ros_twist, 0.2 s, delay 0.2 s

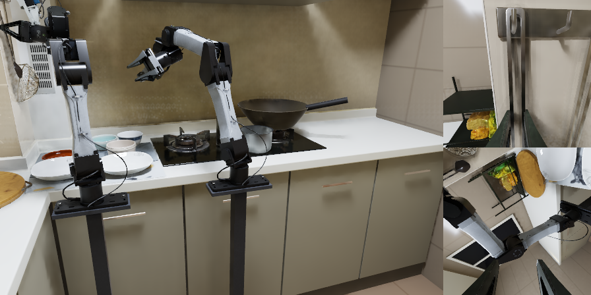R 265 68 355, -32 89 -33, -35 -44 -83, 49. L 389 467 502, 12 98 18, 99 -12 0, 17. Camera -940 131 467, 90 -29 -32, -30 -95 0

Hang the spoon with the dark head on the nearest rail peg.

right_twist: {linear: {x: 0.000, y: 0.000, z: 0.000}, angular: {x: 0.00, y: 0.00, z: 0.00}}
right_gripper: {position: 0.050}
left_twist: {linear: {x: 0.000, y: 0.001, z: -0.003}, angular: {x: 0.00, y: 0.00, z: 0.00}}
left_gripper: {position: 0.000}
